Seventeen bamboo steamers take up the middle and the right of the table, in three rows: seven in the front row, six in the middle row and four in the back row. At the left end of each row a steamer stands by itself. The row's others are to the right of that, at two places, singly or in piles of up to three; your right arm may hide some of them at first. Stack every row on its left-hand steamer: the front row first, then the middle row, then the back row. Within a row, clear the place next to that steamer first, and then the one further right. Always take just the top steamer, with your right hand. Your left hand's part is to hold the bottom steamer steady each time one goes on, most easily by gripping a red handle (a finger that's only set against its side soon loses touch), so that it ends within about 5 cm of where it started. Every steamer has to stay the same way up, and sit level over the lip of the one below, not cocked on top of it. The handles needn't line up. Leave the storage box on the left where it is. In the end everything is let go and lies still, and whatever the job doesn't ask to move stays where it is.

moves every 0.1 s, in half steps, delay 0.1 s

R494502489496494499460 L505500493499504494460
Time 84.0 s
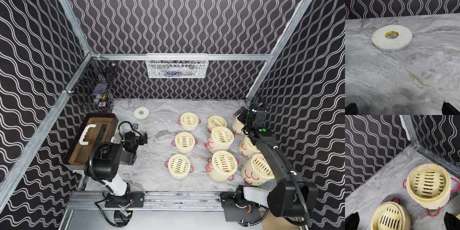C551 R610665378532549581575538446097 L447712377504541591600502495095

R490504475493490497460 L510500488498508488460
R481506456487482496461 L519498477497514480460
R476504439485476492481 L524492472498518472478
R468504422480468489489 L531486465495522464487
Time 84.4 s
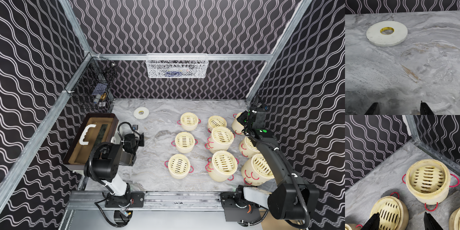C551 R608666373528553580579536449043 L448714374511543590599496490035

R464510412476462488500 L538486460492526459500
R473516433478470489500 L534490468493522467500
R471522432474468490500 L537496464489524465500
R468528424472464488500 L542498459486526464500
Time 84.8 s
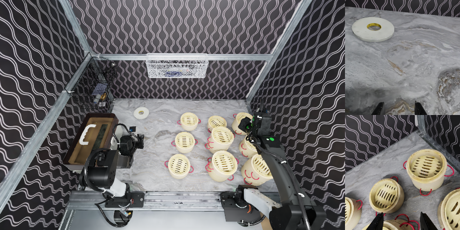C551 R604665363519558579587528459043 L452712369526543587596479481034

R476522437478472489500 L533496465488520472500
R473516429480468489500 L537494462485524470500
R470520424478464487500 L538494458483526466500
R464526410472458486500 L541496449476530461500
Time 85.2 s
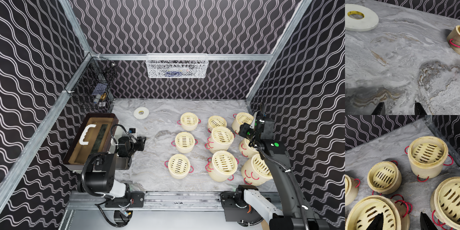C551 R600667353510565575593520470043 L456712364540544580590465474034

R461524403471456484500 L546496444474532460500
R460524401471454484500 L549496440468534460500
R458520401473452484500 L551494439466534461500
R458516401475450484500 L550490442464534463500
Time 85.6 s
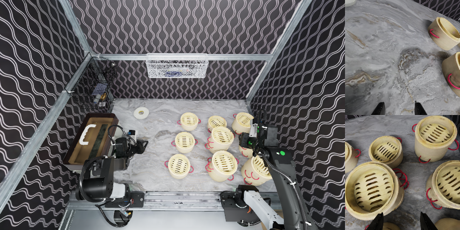C551 R595671340501574567599511487043 L461713356558546567578445470034

R456512401477450483500 L550486444464532463500
R460512411479452485500 L548484444463532467500
R463514417482456487500 L547484440461532468500
R472524438482464489500 L545484440459532472500
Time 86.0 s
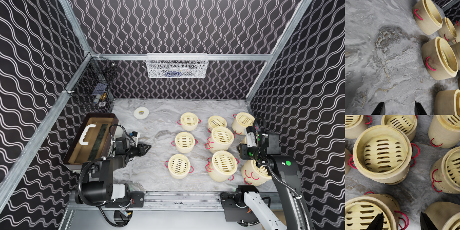C551 R589673327493580559600503508043 L468712349573547550565429472034

R477536457484472490500 L545484438458532474500
R486536476489482494500 L546488434456534476500
R494536485491490497500 L548492430452534479500
R498520490496494499500 L549494426451534481500
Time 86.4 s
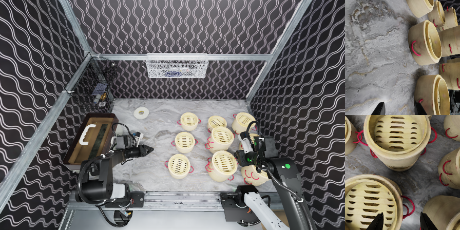C551 R587678322490585552598501519043 L473711342582548530555419479034

R499508494 L547492426449532484500
R497502494 L544492432451528487500
R497502494 L539490439456526491500
R497502494 L529488453468518491500
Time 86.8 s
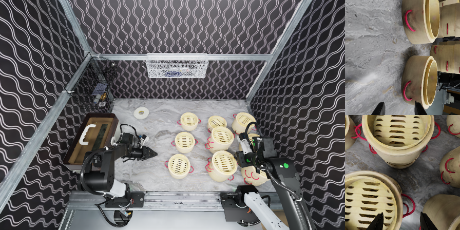C551 R587679322490585552598500520043 L479713334586550507551414491034

R497502496 L525492466476512492500
R497502496 L522496474482508491500
R497502496 L523498480485508492500
R497502496 L522498484485506492500
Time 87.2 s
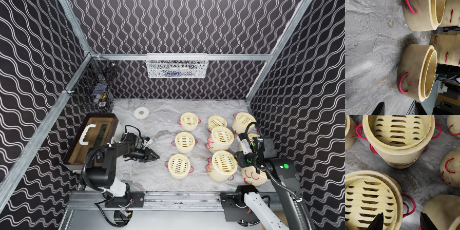C551 R587679322489585552598500520043 L482714330586550499550414494034

R497502496 L519496489487504492500
R497502496 L517498493491502491500
L517498495493500491500
L517498495493500493500
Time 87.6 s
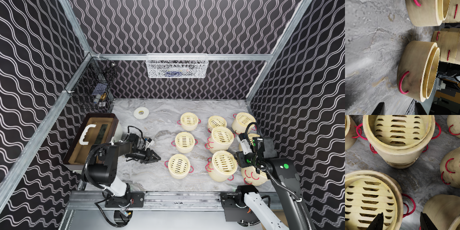C551 R587679322489585552598500520043 L483715330586550496550414495034

L513498490491500493500
L508496489491500493500
L506496487491500493500
L506496487489500494500
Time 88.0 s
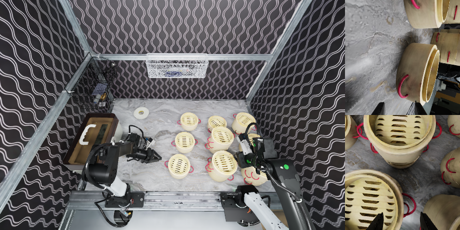C551 R586679322489585552598500521043 L484715330586550497550414495034

L506496487489500494500
L506496487489502494500
L506496485491502493500
L506494487491502493500
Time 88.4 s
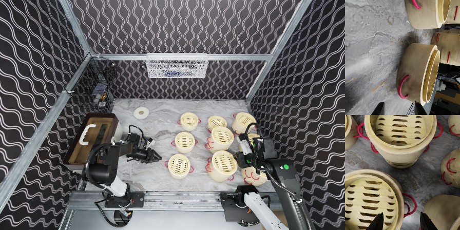C551 R586679322488585552598500521043 L484716330586550497550414496034

L506492487493502493500
L506492487493502493500
L506492487493502493500
L506492487493502493500
L506492487493502493500
L506492489493502493500
L504496489493502495500
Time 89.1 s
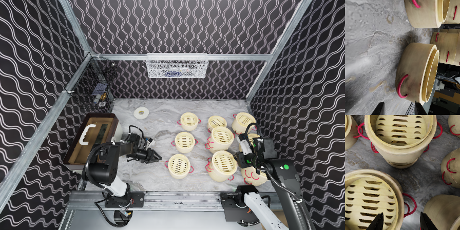C551 R586679322488585552598500521043 L485715330587549496549413497034

L503498493
L501498496
L502498498
hold
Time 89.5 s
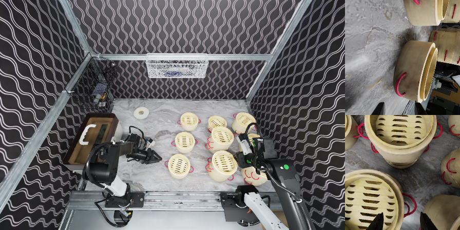C551 R586679322488585552598500521043 L485715329588548495548412499034

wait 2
R498514498 L495496497500500498495
R495528495 L489496496500500498495
R496538501 L485498492500500500495
R496538513 L482500491
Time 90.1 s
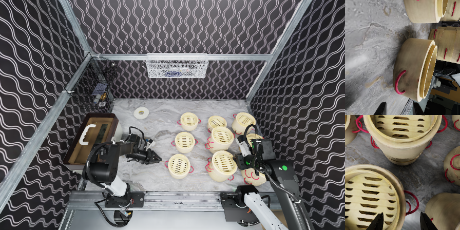C551 R586684319487586549597501523043 L484715328588547494547412499029

R500532524506506499500 L501506494
R500526528508506499500 L517514495
R500516528510506498500 L528518496
R502512528510506498500 L531518501
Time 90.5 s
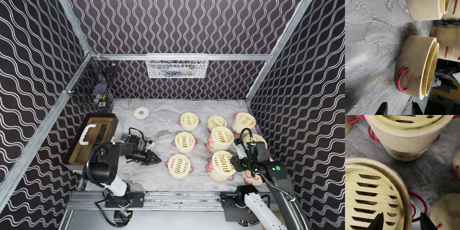C551 R585691320487587547597502523043 L486717326588547492547412498028

R502508526510504498500 L524514510
R504506524510504498500 L518510513504494499500
R503502522510504498500 L514510514502494502500
R503498520508504499500 L514512510502494502500
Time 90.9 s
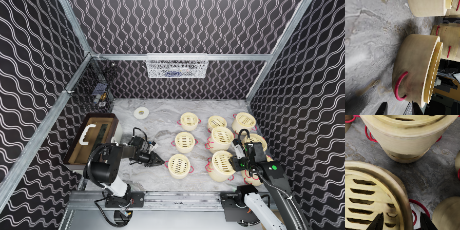C551 R585694322487587548597502523043 L489718325588547492547412498028

R503492518508504499500 L511512508
R504492516508504499500 L511514508
R504492514506504499500 L509512509
R504494514506504499500 L508512511501496504500
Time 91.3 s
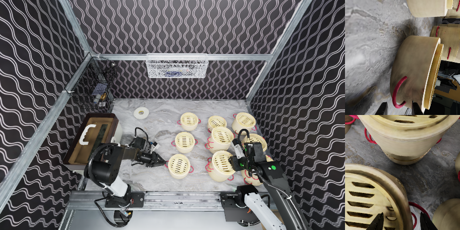C551 R584693322487586549597502523043 L492719325589546492546411498028

R504494512506504499500 L505512509501496504500
R504494512506504499500 L504512510501494504500
R504494512506504499500 L504510510503496504500
R506494513506504497500 L503510508503496506500
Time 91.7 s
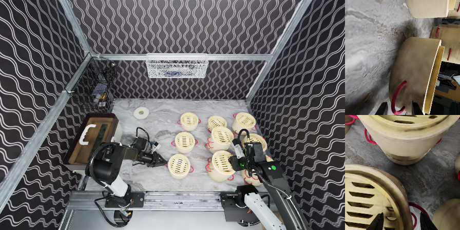C551 R584693322487586549597502523043 L493719325589545492545411499028

R506494511506504497500 L501510508503496506500
R506494511506504499500 L501510508503496506500
R504494512506504499500 L499510506501494506495
R504494512506504499500 L497512507501494506495
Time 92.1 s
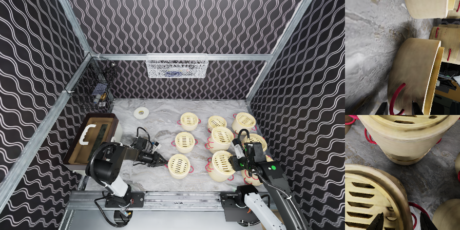C551 R584693322487586549597502523043 L494719326589545492545411499027

R504494512506504497500 L497510507501496506495
R506494513506504497500 L495510509503496506495
R504494512506504499500 L495510509503496506495
R504494512506504499500 L495508509503496506495
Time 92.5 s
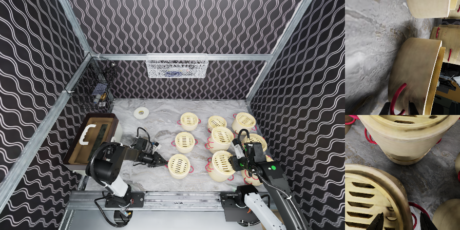C551 R584693322487586549597502523043 L494720325589545492546411500019

R504494512506504499500 L497508509503496506495
R506494511506504499500 L497506509503496504495
R506494513506504499500 L497506509503496504495
R504492514506504497500 L497506509503496504495
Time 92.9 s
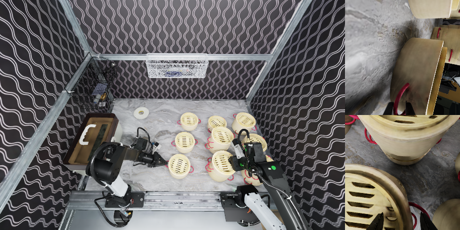C551 R584693322487586549597502523043 L494720325589546492546411500012

R504494512506504497500 L497506507503496504495
R504494512506504499500 L497506507503496504495
R504492512506504499500 L497506507503496504495
R504492512506504499500 L497506507503496504495
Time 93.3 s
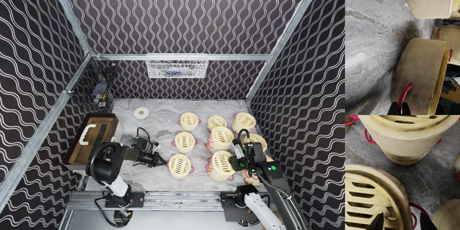C551 R584693322487586549597501523043 L494720326589546493546411500007

R504494512506504499500 L497506507505498503495
R506494513506504499500 L497508507505498505495
R506492513506504499500 L495508507505498505509
R504492512506504499500 L495508505505498505500
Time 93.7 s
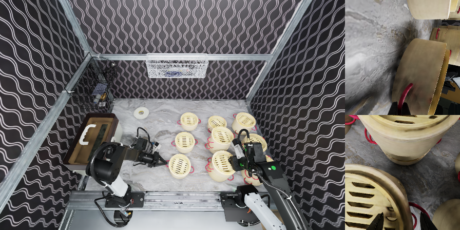C551 R584693322487586549597501523043 L494720326589545493545411500006

R504492512506504499500 L495508507505498505500
R504492512506504499500 L495508505505498505500
R504494512506504497500 L495508505505498505500
R504492512506504497500 L495508507505498505500
R506492511506504499500 L495508505505498505500
R506492511506504499500 L495508507505498505500
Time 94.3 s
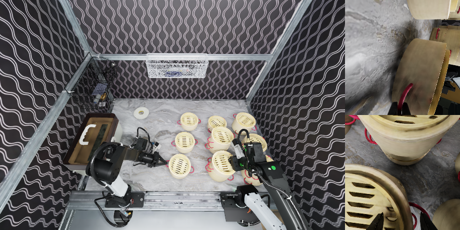C551 R584693322487586549597501523043 L494720326589545493545411500006

R504492512506504499500 L495508507505498505500
R504494512506504499500 L495508507505498505500
R504494512506504499500 L495508507505498505500
R506492511506504499500 L495508507505498505500
R504492512506504499500 L497508505505498505500
R504492512506504499500 L497508505505498505500
R504492512506504499500 L497508505505498505500
R504492512506504499500 L497506505
R504492512506504499500 L497506505
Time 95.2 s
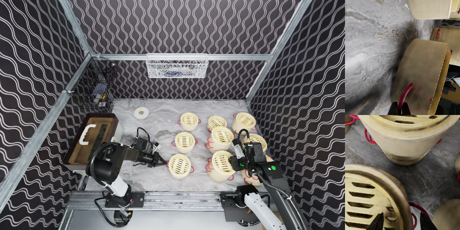C551 R584693322487586549597501523042 L494720326589546493546411500006

R506492511506504499500 L497506505
R506492511506504499500 L497506505
R504492512506504499500 L497506505
R504492512506504499500 L497504507
R504492512506504499500 L499502504
R504492512506504497500 L499502504
R504494512506504499500 L499500504
R506492513506504499500 L499500504
R504492512506504499460 L499500504
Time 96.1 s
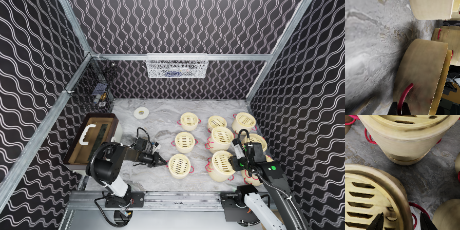C551 R584693322487586549597501523042 L494720326588546493546411500007

R504492512506504499460 L499500504
R504494512506504499478 L499500504
R504494510504504499485 L499500504
R504494510504502499485 L499500504
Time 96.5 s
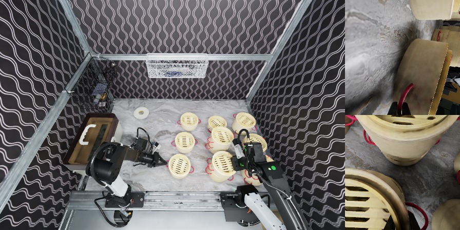C551 R585693323488586550598501522016 L494720326588546493546411500007

R504494510504502499485
R502480510506502499490
R502468510508502499490
R496446511510500500490
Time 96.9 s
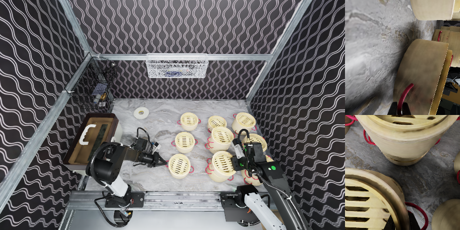C551 R585693322488586550598501522016 L493721326588547494547412500007

R488424514512500500490
R459426523512494502490
R435446524510490502490
R439468522506494501490
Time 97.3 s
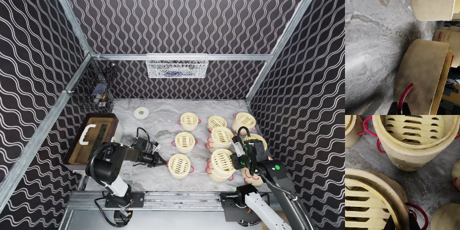C551 R578685323483584551595501531016 L493721326588547494547412499007

R438474528509498503490
R433468539513500506490
R426462544517498507490
R416462547518498509490
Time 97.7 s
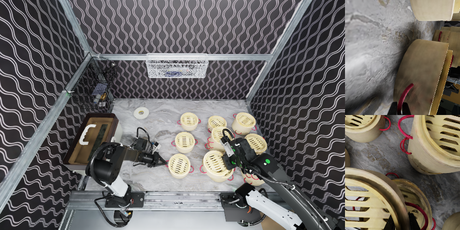C551 R567687323480587545591500541016 L493721326588547494547412499007

R410460548520496511490
R410460548520496513490
R406462549521494515490
R402462549519494515490
